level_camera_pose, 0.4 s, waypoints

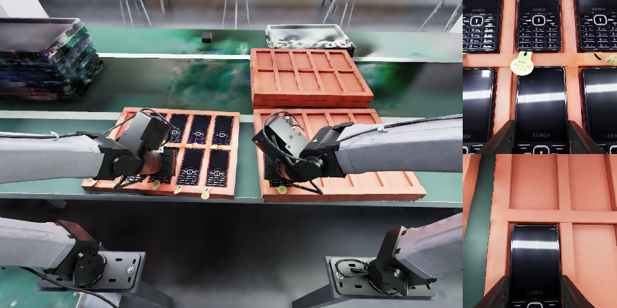R 131 482 348, 2 80 60, 100 -4 1, 55. L -186 507 373, 5 81 58, 100 -1 -7, 55. Camera 544, 0 78 62, 100 0 0
R533620337502580560600496501055 L453627343505581558600499493055

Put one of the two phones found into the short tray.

R533620337502580560600496501020 L453627343504582558600500493019
